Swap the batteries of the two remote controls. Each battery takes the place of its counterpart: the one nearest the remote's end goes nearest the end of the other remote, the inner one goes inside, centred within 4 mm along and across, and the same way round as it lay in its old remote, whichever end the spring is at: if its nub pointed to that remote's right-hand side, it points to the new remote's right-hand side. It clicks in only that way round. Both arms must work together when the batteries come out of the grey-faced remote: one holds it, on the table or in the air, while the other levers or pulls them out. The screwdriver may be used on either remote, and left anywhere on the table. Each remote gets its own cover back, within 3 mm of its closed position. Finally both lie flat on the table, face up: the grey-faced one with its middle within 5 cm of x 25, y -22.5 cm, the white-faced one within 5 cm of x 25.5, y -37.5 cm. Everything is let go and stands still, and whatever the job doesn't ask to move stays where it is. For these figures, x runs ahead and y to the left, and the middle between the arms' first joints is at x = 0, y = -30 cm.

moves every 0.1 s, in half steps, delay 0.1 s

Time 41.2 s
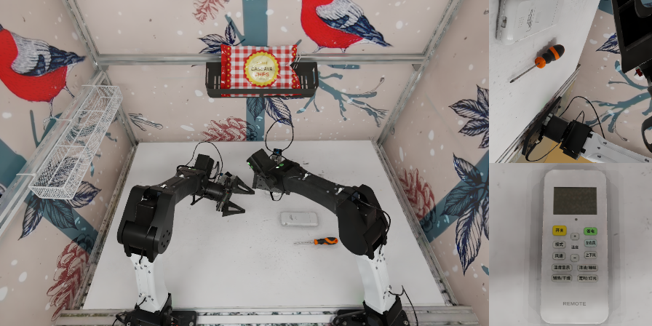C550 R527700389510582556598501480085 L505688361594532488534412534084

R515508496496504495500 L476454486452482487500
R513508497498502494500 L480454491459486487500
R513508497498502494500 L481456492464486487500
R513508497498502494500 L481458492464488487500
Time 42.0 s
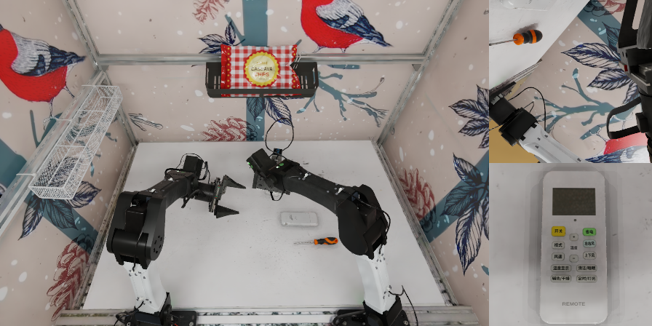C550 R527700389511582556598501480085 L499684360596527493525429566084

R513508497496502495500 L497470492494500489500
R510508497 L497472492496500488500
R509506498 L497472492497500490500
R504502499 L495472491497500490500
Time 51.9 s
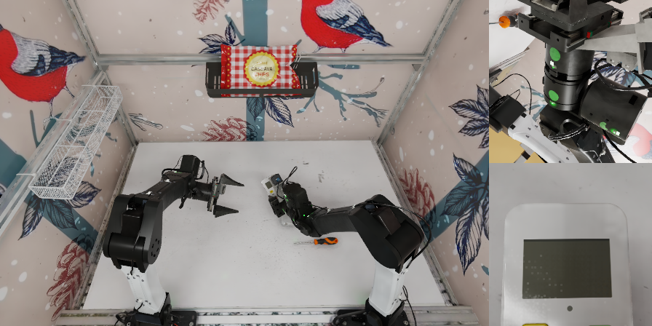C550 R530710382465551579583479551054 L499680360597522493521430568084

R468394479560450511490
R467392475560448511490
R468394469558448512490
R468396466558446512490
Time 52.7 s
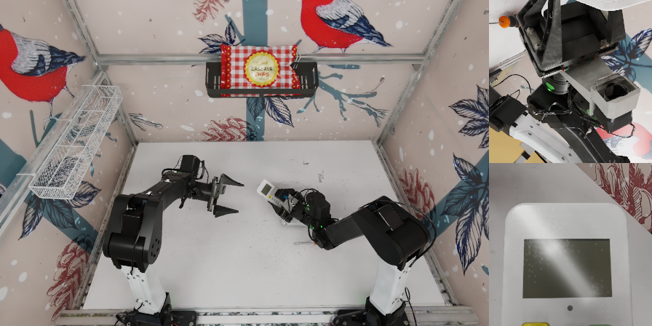C550 R527700375432525568556459572054 L499680360597522493521430568084

R476434447552444505490
R478444446548448503490
R481452446542452502490
R483456450538458503490
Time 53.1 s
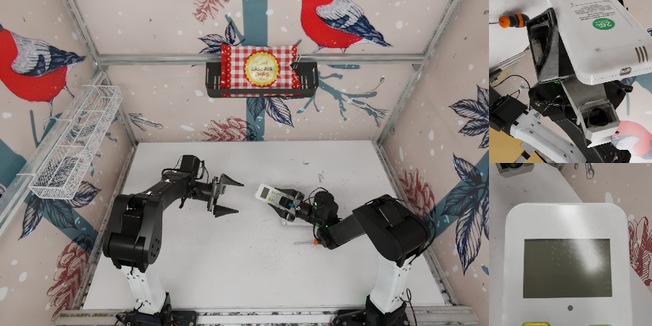C550 R525695370416513552537443574054 L499680360597522493521430568084

R487464462528470503490
R490468465525474503490
R491470466524474504490
R494470467525474503490
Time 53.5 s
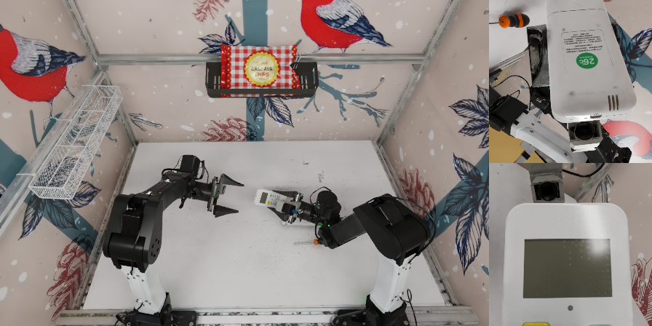C550 R523693366410509543528437572054 L499680360597522493521430568084

R495470468525472503490
R493472472522478503490
R494472479518484504490
R494474487514490504490
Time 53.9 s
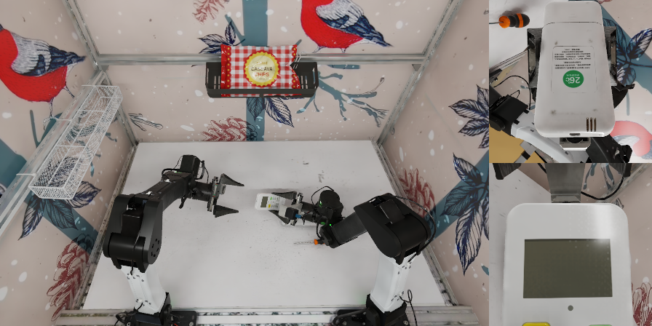C550 R523692363406507534520431570054 L499680360597522493521430568084

R495474491511492504490
R497476492509494505490
R498476494509496505490
R496476495509496505490
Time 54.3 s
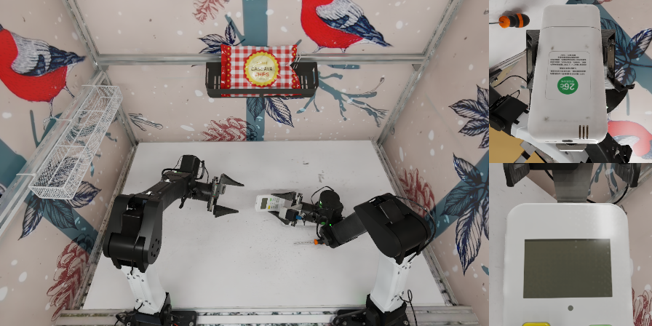C550 R523692363406507533519431569054 L499680360597522493521430568084

R498476497509496505490
R498476497508496504490
R498476497508496504490
R498476497507496505490
R498476497507498505490
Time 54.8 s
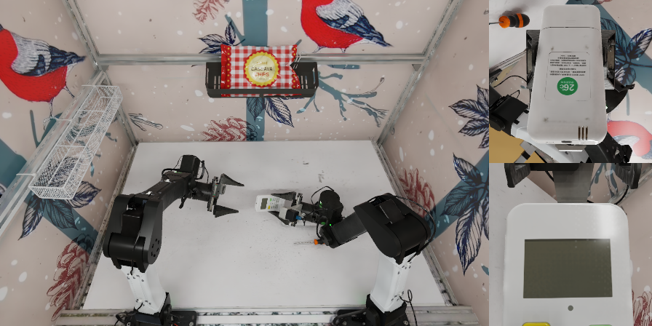C550 R523692362406507532519430569054 L499680360597522493521430568084

R498476497507498505490
R498476497507498505490
R498476497507498505490
R498476497507498505490
R498478497507498505490
R498480497507498505490
R498482497504498505490
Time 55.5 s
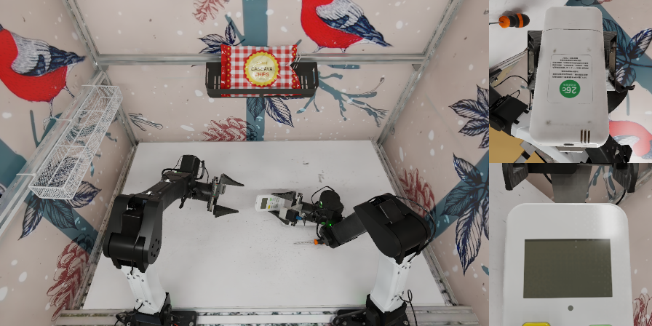C550 R523691362406505532519429568054 L499680360597522493521430568084

R498486497
R498488497
R498490497
R499490496
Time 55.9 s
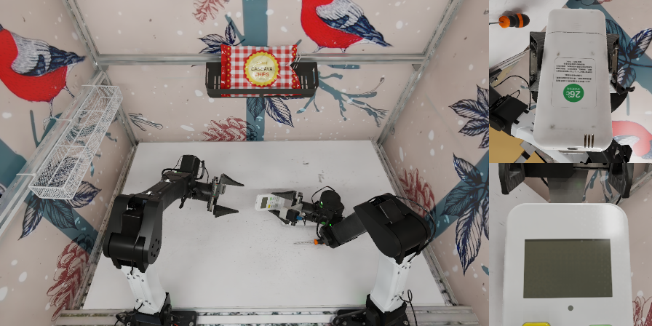C550 R523690362405504532520428567054 L499680360597522493521430568084

R498490497
R498490497
R498490497
R498492497 L528506496502500499500
R498490497 L551508493503498495500
R499490498 L551510493503498495500
R500492497 L550500499509496495500
R499492498 L542488515515492496500
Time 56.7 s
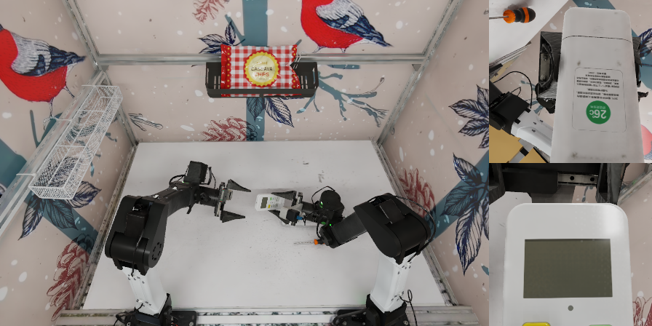C550 R523690362405504532520429567054 L507684357598519490521432570084

R499492498 L537490514513490497500
R499492498 L530492512512492498500
R499492498 L527492509510492500494
R499492498 L520496509508492501494
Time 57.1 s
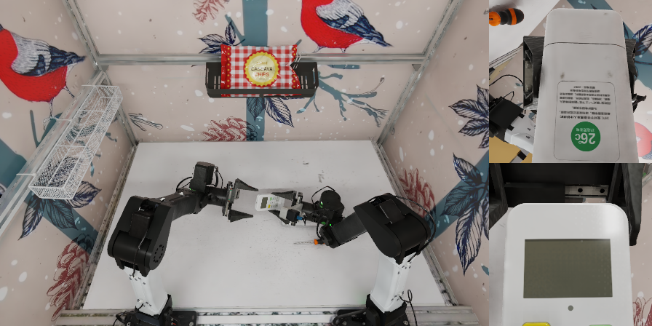C550 R523690362405504532520429567054 L511683358598518491519430568083

R499492498 L518504506507492502500
R499492498 L518506506506492501500
R499494498 L518510506504494502500
R500494500 L518512506504494502500
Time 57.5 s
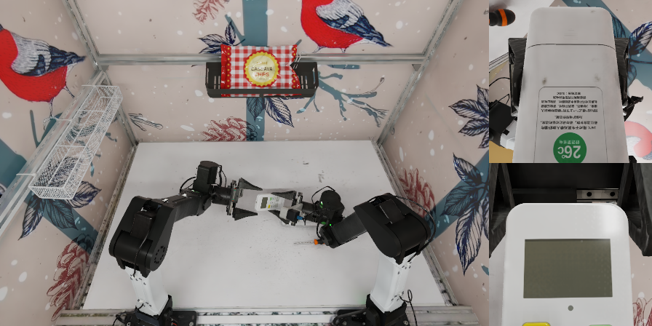C550 R523690362405504532520429568054 L515682358598517492518428567079

R500494500 L512514506504494502500
R500494500 L506512508504492502500
R500494500 L502512509504492502500
R500494500 L501514507502492503500
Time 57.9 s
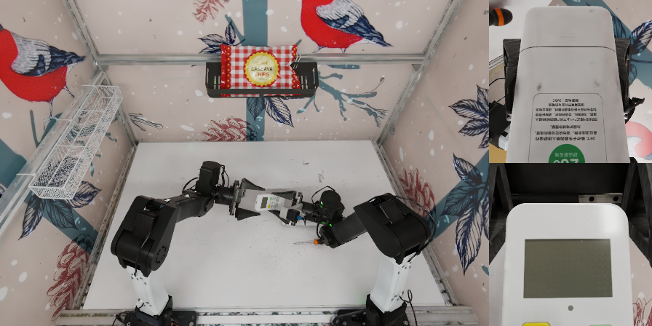C550 R523690362405504532520429568054 L516682358598517492518428567079

R500494500 L499514506502494503500
R500494500 L501514504502494503500
R500494500 L501514504502494503500
R500496500 L501514504502494503500
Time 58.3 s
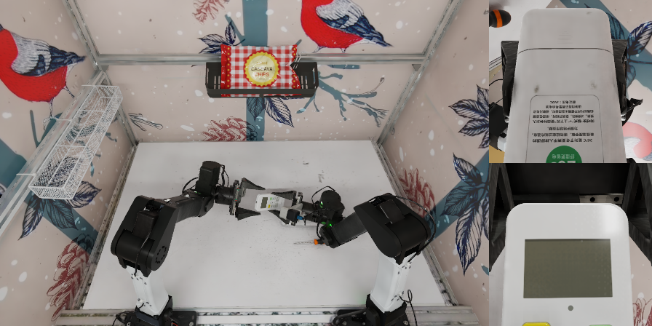C550 R523689362405504532520429568054 L516682358598517493518428567079

L500514503502494503500
L500514503502494503500
L500512503
L500510503
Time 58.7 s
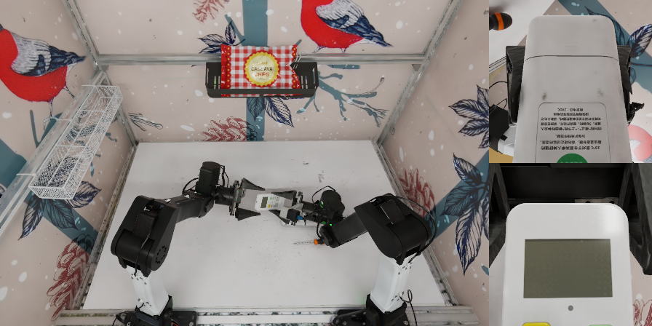C550 R523689362405503532520429567054 L516683358598518493518428567079

L500508503
L500508503
L500508503
L500508503
L500508503
L500508503
L500508503
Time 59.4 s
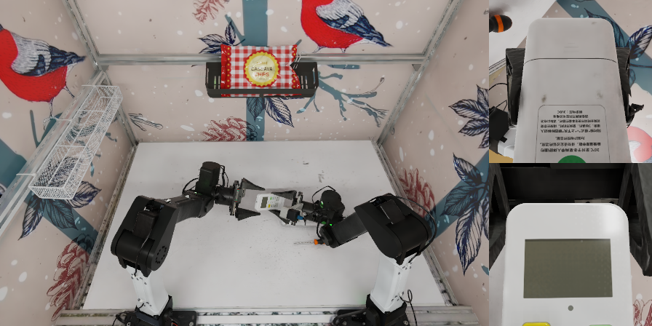C550 R523689362405503532520429567054 L516683358598518494517428567079

L501506502
hold
hold
hold
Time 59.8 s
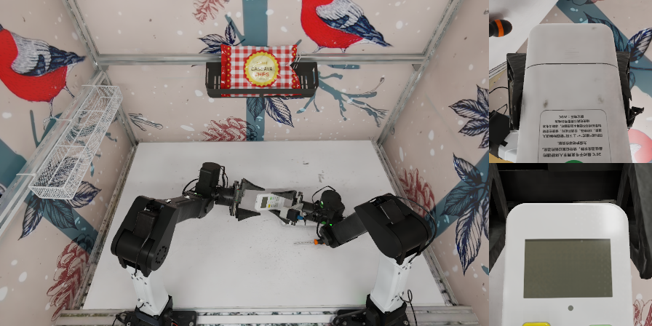C550 R523689362405503532520429567054 L516683359598519495517427566079

hold
L499502498500500500463
L499502498500500500463
L500500500500500500482
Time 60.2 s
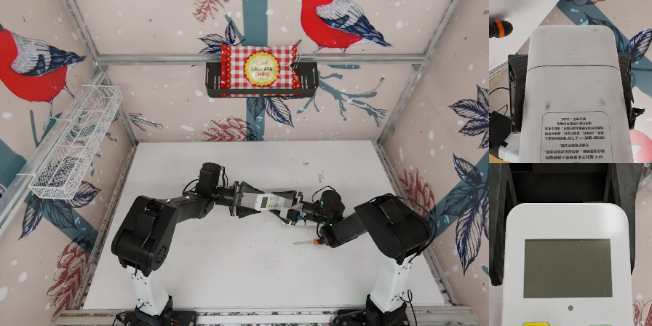C550 R523689362405504531519429568054 L516683359598518495517427566055

R501498502 L499502498498500501489
R501498502 L499502498498500501489
R501498504 L499502498498500501489
R502498503
R501498502
R500498503
hold
R502498503
R502498503
R502498503
R500498503
hold
R500498503502502499528
R500498503502502499528
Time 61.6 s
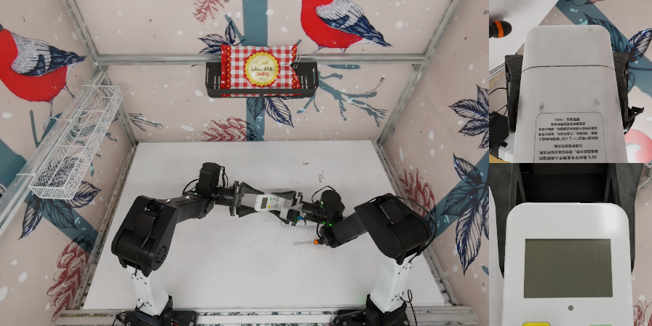C550 R523689362405504531519429568058 L516684359598519495517427566055

R502498503502502499520
R502504503 L502490503505502496490
R501508502 L502488503506502495490
R500508500 L502488503506502495490
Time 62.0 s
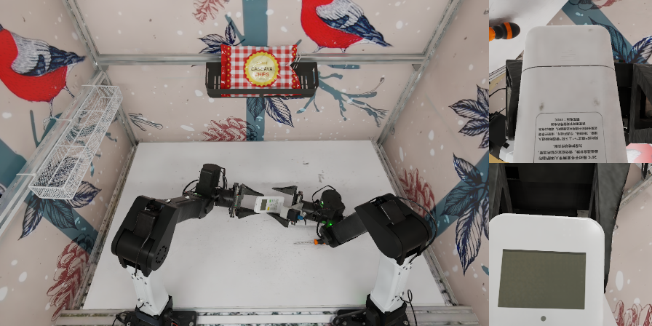C550 R522688362405502531520428566081 L516685358598521495518430569055

R501508502 L502488503506502495490
R531506491 L502488503506502495490
R554506485496502498500 L502488503506502495490
R568508477493502498500 L502488503506502495490
R563510476493500498500 L501492502
R539514475493496498500 L502494499
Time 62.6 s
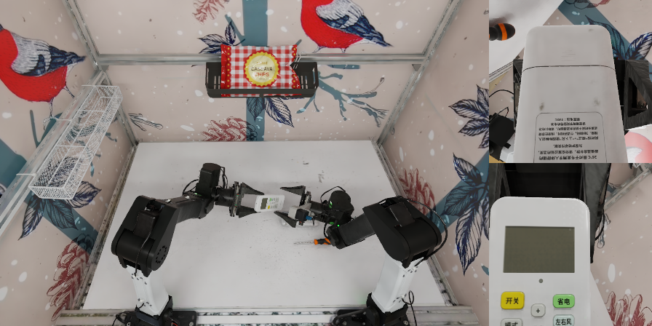C550 R530686362406502534522427565081 L516684359598520496517428567055

R527514476479498499500 L502496499
R524514479467502500500 L500496497
R526514482460506501500
R523524484462504500500
